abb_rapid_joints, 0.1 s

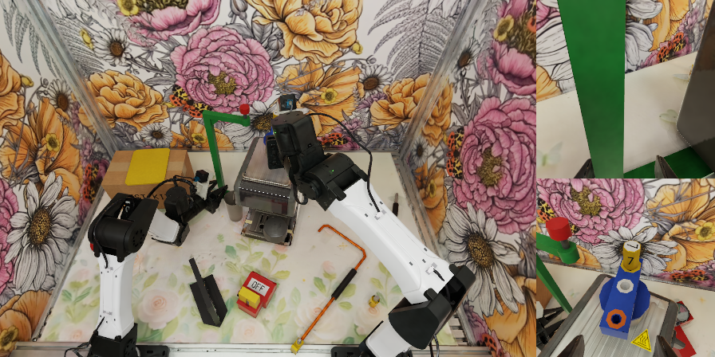R joints 40 91 104 -42 26 13, 389 -80 404, 89 16 -42, 17 -98 0, 49. L joints -12 130 55 65 23 3, 507 124 80, 80 -59 -14, -59 -81 1, 43. Camera -124 -52 883, 64 1 -77, 1 -100 -1
T_ROB_R: MoveAbsJ [39.7,90.9,104.4,-41.8,26.0,13.1], vmax, fine, tool0;
T_ROB_R: g_MoveTo 49.4;
T_ROB_L: MoveAbsJ [-12.0,129.7,55.1,65.1,23.4,3.2], vmax, fine, tool0;
T_ROB_L: g_MoveTo 43.1;

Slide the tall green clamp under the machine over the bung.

T_ROB_L: MoveAbsJ [-12.0,129.7,55.2,64.9,23.6,3.2], vmax, fine, tool0;
T_ROB_L: g_MoveTo 44.2;
